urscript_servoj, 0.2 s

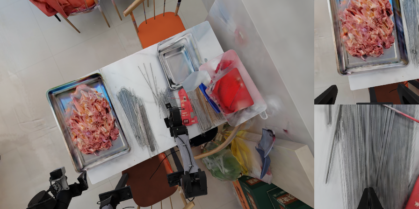R joints -5 109 68 -30 -1 -10, 407 -260 34, 32 1 -95, 7 -100 2, 2. L joints 12 77 99 -85 7 11, 275 271 314, 44 -1 -90, -1 -100 1, 92. Camera 454 -176 1031, 5 -2 -100, -27 -96 0
servoj([-0.0954, 1.9006, 1.1863, -0.5198, -0.0256, -0.1762]) # right
rq_move(249) # right
servoj([0.2108, 1.3482, 1.7201, -1.4803, 0.1172, 0.1910]) # left
rq_move(0) # left

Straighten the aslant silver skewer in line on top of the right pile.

servoj([-0.0990, 1.9143, 1.1845, -0.5072, -0.0544, -0.1803]) # right
rq_move(255) # right
